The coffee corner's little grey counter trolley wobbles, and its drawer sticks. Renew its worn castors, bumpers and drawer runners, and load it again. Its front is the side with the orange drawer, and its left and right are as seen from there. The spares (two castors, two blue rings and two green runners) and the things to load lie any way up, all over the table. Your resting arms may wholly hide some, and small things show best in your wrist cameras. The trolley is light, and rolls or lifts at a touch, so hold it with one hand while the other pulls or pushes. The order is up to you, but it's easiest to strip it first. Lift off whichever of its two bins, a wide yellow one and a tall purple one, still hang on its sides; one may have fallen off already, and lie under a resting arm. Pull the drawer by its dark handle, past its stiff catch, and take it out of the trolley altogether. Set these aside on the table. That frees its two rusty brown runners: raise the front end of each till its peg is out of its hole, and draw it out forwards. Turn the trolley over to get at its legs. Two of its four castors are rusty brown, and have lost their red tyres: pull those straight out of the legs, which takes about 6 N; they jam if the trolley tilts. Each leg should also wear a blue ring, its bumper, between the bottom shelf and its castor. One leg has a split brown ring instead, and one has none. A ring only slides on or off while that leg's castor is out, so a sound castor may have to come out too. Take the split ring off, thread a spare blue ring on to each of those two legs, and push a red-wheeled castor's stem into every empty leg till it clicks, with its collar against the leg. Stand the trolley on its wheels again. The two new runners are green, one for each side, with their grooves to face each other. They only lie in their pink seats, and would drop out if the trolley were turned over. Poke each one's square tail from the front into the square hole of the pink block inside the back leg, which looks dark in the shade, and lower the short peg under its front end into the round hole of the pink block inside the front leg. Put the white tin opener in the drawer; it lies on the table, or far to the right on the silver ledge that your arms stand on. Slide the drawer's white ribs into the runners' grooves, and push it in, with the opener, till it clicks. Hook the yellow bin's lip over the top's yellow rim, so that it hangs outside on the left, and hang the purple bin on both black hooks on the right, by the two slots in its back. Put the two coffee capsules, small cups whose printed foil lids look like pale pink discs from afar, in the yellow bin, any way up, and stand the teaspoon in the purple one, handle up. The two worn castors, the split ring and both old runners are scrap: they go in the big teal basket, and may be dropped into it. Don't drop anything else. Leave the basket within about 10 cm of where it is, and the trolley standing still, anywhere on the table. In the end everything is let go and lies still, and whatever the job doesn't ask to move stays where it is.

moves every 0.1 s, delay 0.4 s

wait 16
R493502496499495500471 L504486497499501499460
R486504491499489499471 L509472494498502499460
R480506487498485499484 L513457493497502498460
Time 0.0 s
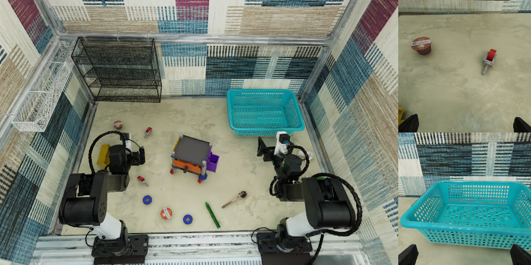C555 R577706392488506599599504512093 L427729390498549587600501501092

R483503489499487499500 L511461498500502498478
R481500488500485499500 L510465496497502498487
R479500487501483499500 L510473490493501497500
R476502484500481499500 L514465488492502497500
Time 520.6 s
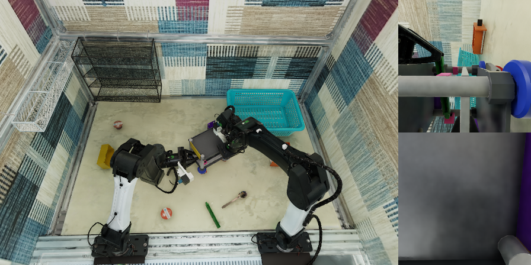C555 R530715376487597519586501551011 L505725378598502519499600497005

R501498506 L501500497
R501498506 L501500497
R501498506 L501500497
R501499506 L501500497
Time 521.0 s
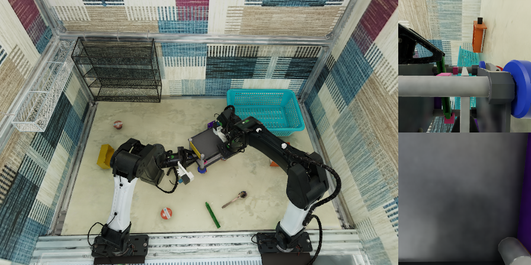C555 R530715376487597519585501552011 L504725379598502520499600497005

R501498506 L501500497
R501498505 L501500497
R501499505 L501500497
R501499505 L501500497
R501499504 L501500497
R500499503 L501500497
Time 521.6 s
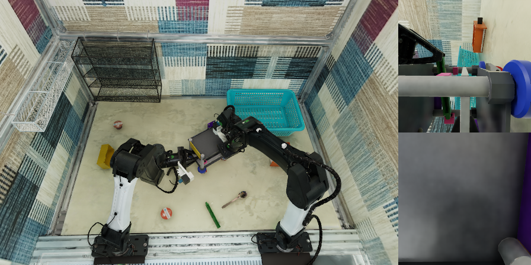C555 R530715377486597519585501553011 L504725379598502520499600497005

R500499502 L501500497
R500499502 L501500497
L501500498
L500500498
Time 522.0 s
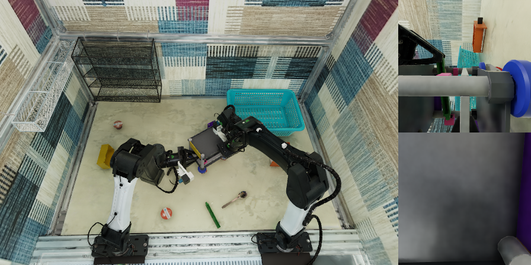C555 R530715377486597520585501553011 L505725379598502520499600497005

L500500498
L501500498
L501500498
L500500498
L500500498
L500500498
R503498502500500500490 L500500498
R506496502499498499490 L500500498
R509495502498497499490 L500500498
R511494502497496498490 L500500498
R511494499497498498490
R510494496
R508495498
R506496500
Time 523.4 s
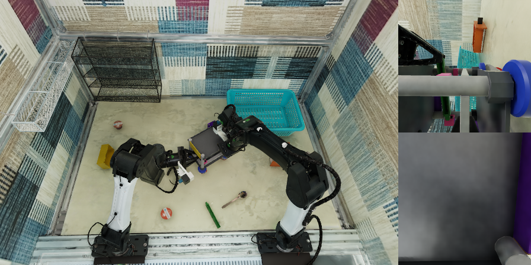C555 R531715378486597518583502556011 L505725379598502520499600497005

R505496502
R504497503
R504497503
R504497503
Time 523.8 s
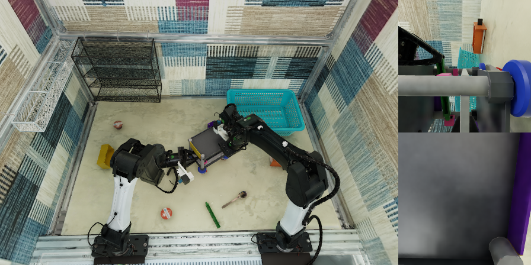C555 R531715378486597517582502557011 L505725379598502519499600497005

R503498504
R500498505
R499498505
R498498505
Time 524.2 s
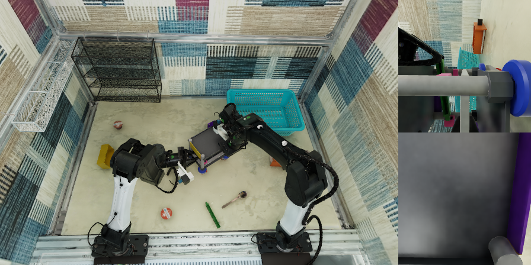C555 R532714378486598517582502557011 L505725378598502519499600497005

R499499505500500500490
R499500506501499501490 L502500498
R499500508 L502500498
R498501509502498501490 L502500498
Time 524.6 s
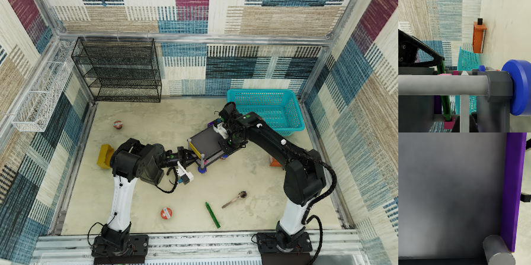C555 R531714380487598517583501556011 L504725379598502519499600497005

R498501508502498501490 L502500498
R497501507 L502500498
R497501507 L502500498
R497501507 L502500498
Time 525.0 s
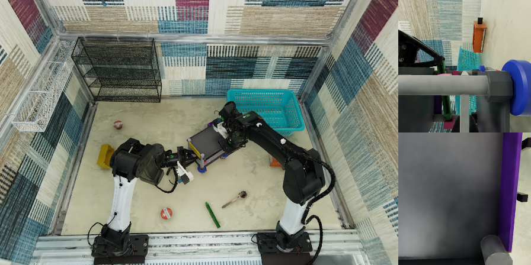C555 R532714380487598517583501556011 L504725379598502520499600497005

R497501506 L502500498
R497501506 L502500498
R497501506 L502500498
R496501506 L501500498
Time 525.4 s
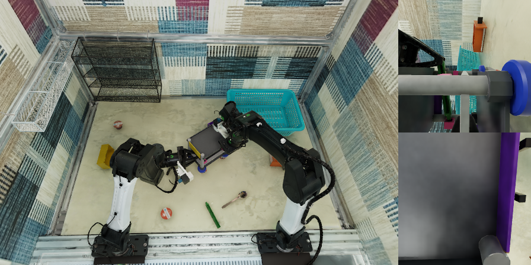C555 R532714380487598517582501557011 L504725379598502520499600497005

R496501506 L501500498
R496501506 L501500498
R496501505 L501500498
R496501506 L501500498
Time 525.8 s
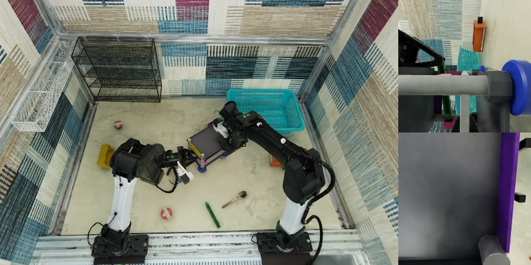C555 R532715381487598517582501557011 L504725379598502520499600497005

R496500506 L501500498
R497500501 L501500498
R497500498501499500490 L501500498
R499500494502499499490 L501500498
R501500491502499498490 L501500498
R508499482 L501500498
R513498474502499500490 L501500498
R516497466
R517496461501498501490 L496500503
R517495456 L493500509499496500496
R520495451500497500490 L491500513499494500496
R529495448500498498490 L491500517499491500496
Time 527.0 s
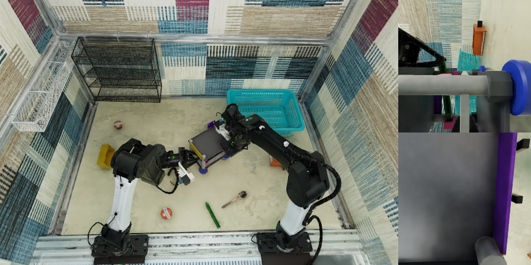C555 R535715377488597520582498557011 L507725376599502516499600498005

R537498445498500496490 L492500519499489500496
R548505453498502492490 L492500520499489500496
R556511462498503489490 L493500520499489500496
R563512471499506488490 L493501519499489500496
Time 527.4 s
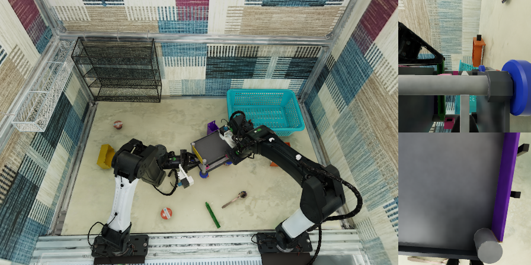C555 R538713369482594528581499558011 L507725373600501508499600498005

R570513476501508486490 L493497517499491500496
R575515479502511485490 L493494513499494500496
R579516481502514484490 L493491509499496500496
R571526485499515486490 L494492501499501500496
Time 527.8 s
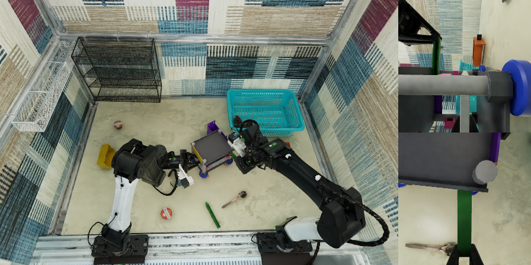C555 R545712362478592533580498560011 L507725374599501512499600498005

R546536483493507494490 L501492492499506500496
R527542481489502499490 L504492487500509500496
R506546484485500504490 L505492484500511500496
R484548487481498509490 L503493484500512500496
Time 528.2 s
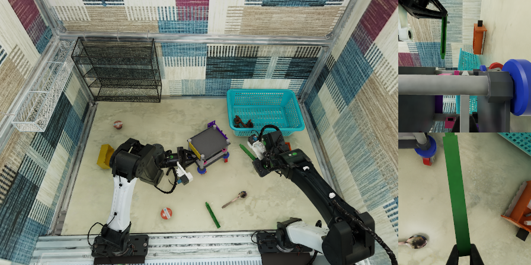C555 R568713364494589546589484543012 L503725379598502519499600497005

R474547488479497511490 L503493484500512500496
R475545482481497511490 L504493483501512499496
R478536479484498510490 L505493484501511499496
R482530477487498508490 L505493486501510499496
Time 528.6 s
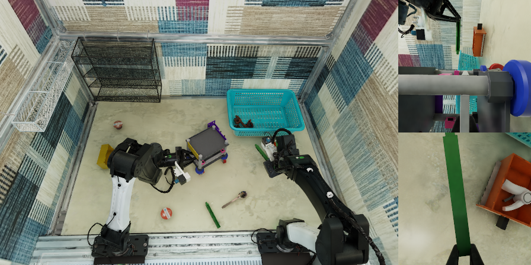C555 R576723367499590543592484536011 L502724377599502514499600497005

R484530473486497507490 L504493488501509499496
R486527469486497506490 L505493490501507500496
R487525467486496505490 L504494491501508500496
R488524466486496505490 L504495490501508500496
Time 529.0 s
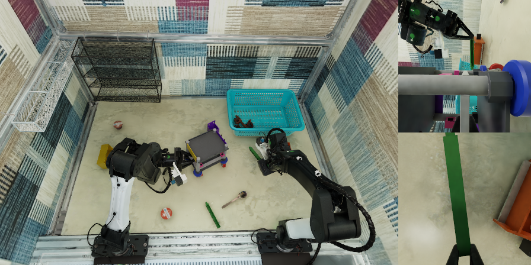C555 R572732371494593537593492536011 L501724374600501506499600496005

R489524465486496504490 L504496490501509499496
R489524464486496504490 L504496491501508499496
R489520464486496504490 L505499494502506499496
R489517465486496504490 L506502496502504499496
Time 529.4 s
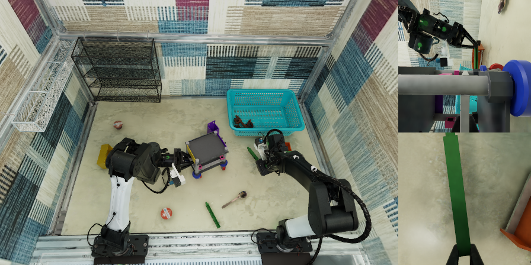C555 R571736372492593537593493536011 L500724372600501501499600496005

R489516465485496504490 L506503497502503499496
R490516464485496504490 L507502498502503500496
R490516464485496503490 L507501498501503500496
R490515464485496503490 L507501499
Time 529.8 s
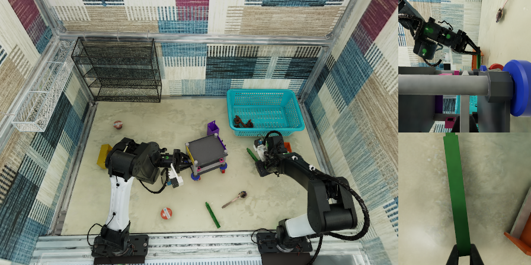C555 R571738372492592537593493536011 L500724370600501497499600496005

R492514465486497503490 L507501499
R496511469487498502490 L507501499
R499508476490499501490 L506501499
R500503483493500500490 L504501499
